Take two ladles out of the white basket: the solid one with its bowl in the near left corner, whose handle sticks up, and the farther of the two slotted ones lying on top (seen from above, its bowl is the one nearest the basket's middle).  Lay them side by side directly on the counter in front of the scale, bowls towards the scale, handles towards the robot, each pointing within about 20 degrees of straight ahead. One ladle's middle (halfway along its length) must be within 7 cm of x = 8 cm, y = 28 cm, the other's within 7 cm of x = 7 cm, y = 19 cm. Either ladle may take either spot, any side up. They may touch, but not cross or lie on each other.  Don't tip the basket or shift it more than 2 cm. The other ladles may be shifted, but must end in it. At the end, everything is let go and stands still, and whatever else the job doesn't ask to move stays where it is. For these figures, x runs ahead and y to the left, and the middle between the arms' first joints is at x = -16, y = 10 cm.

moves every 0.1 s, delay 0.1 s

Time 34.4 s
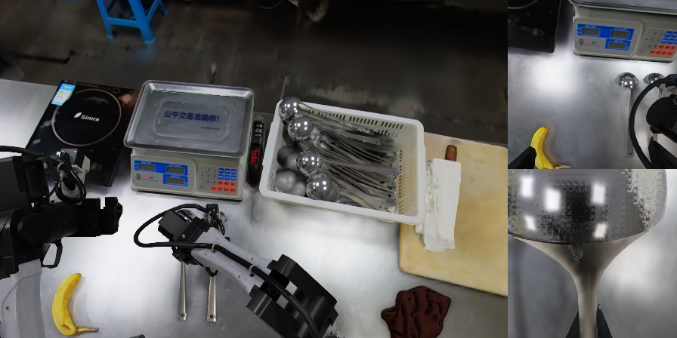C563 R469722300507599514600494498009 L419652306500588547600499500092

R504513498
R504513498499500497492
R504513498499500497492
R504513498499500497492
R504513498499500497492
R505513498499500497492
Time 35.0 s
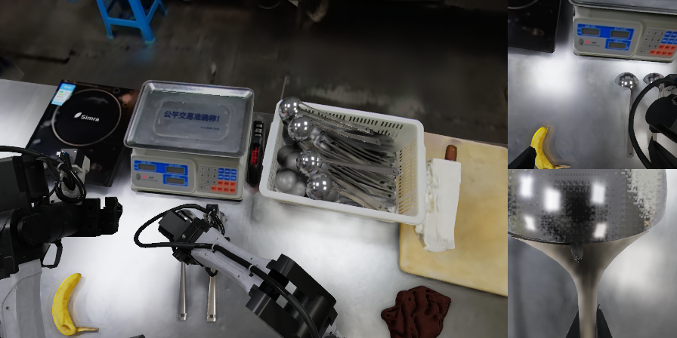C563 R469722301506599515600494498009 L419652306500588547600499500092

R505512497499499496492
R505511496498499497492
R505511496498500497492
R505511496498500497492
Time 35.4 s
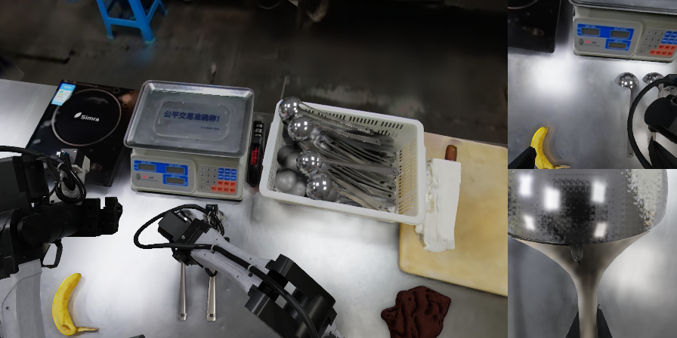C563 R469723301506598516600494498009 L419652306500588547600499500092

R505506496497500497537
R505501496497500497537
R504488497498500498524
R501473500
R496455503
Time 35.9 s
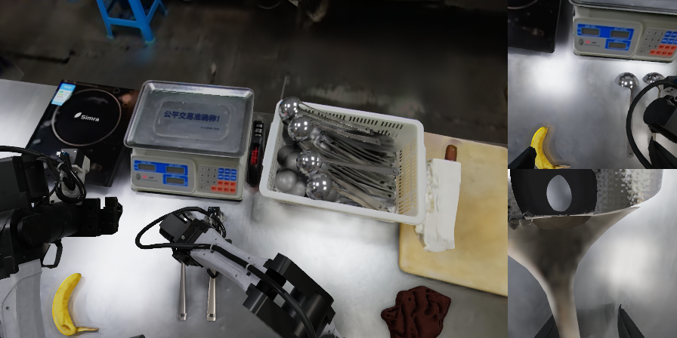C563 R472724299512599512599488498045 L419652306500588547600499500092

R490439507504500505500
R488430505509498511519
R486424503513497517519
R489425498515496520529
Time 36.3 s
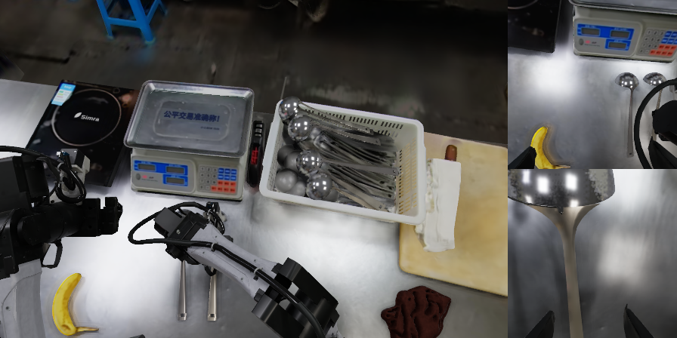C563 R471712298511599512599489499059 L419652306500588547600499500092

R493429494515496519520
R499447493511496514517
R501463494509497510509
R502479497506498505500
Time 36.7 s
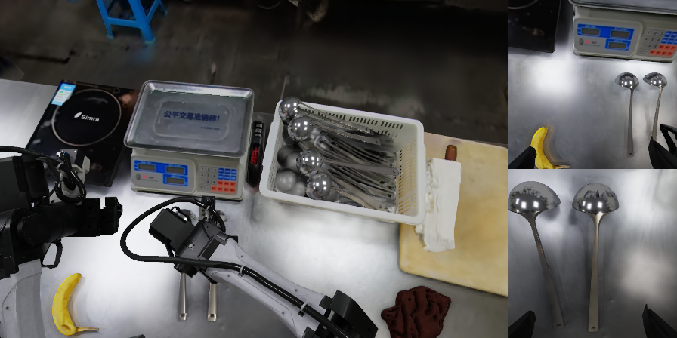C563 R469692296492596525600508502089 L419652306500588547600499500092

R502486498504499503500
R502488500503499502500
R502488501503499502500
R502488502503499502500
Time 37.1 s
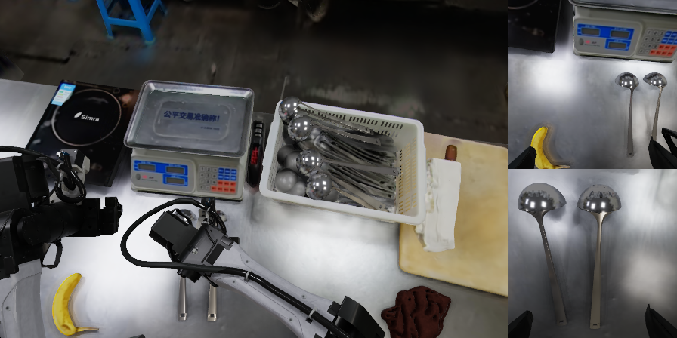C563 R468691295490596526600509503091 L419652306500588547600499500092

R502488502503499502500
R502488502503499502500
R502488502503499502500
R502488502503499502500
R502489502503499502500
R502491502503500502500
R502495502
R502498502
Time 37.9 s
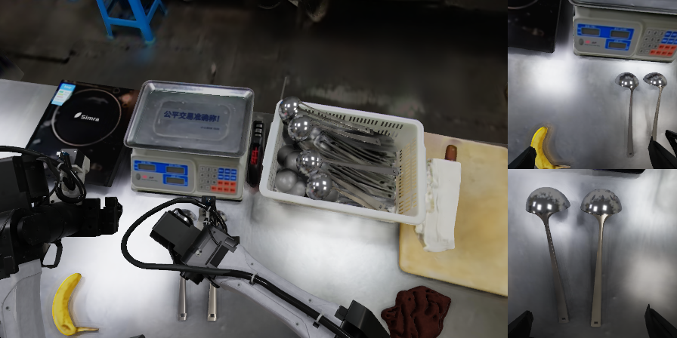C563 R469688295488595528599511504091 L419652306500588547600499500092

R501500502
R501500502
R502500501
R502500501
R501500501
hold
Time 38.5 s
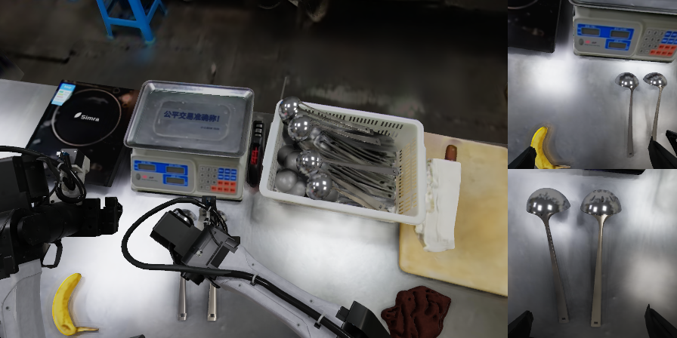C563 R469688295488595528599512504091 L419652306500588547600499500092

R501500502
R501500502
hold
hold
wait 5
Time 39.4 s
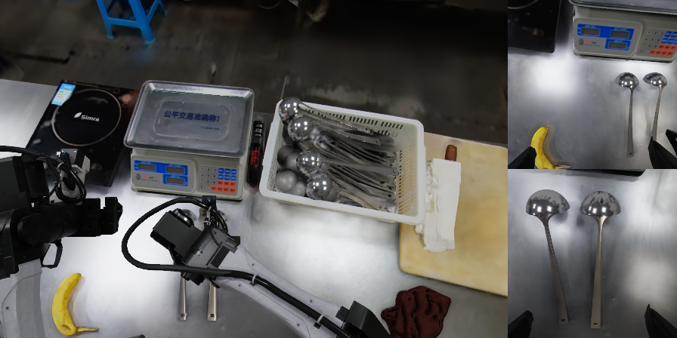C563 R469688295488595529599511504091 L419652306500588547600499500092

hold
hold
hold
hold
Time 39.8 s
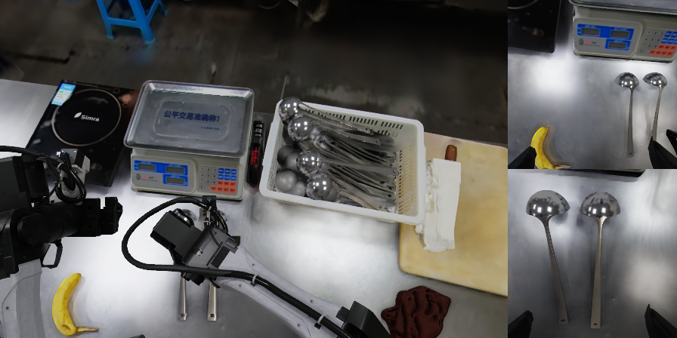C563 R469688296488595529599511504091 L419652306500588547600499500092

hold
hold
hold
hold
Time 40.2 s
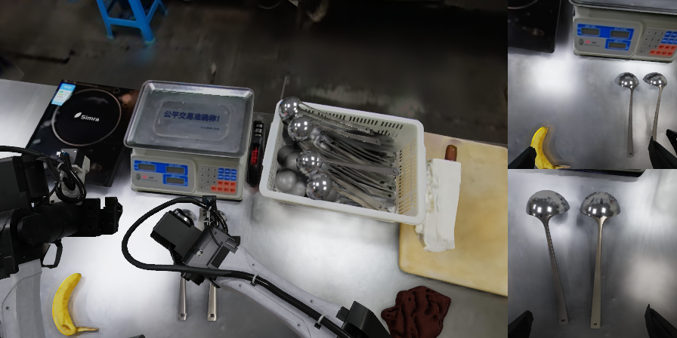C563 R469688296488595529599511504091 L419652306500588547600499500092

hold
hold
hold
hold
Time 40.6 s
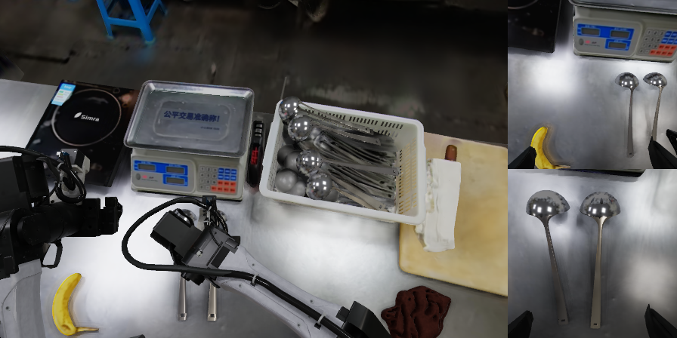C563 R469688296488595529599511504091 L419652306500588547600499500092

done
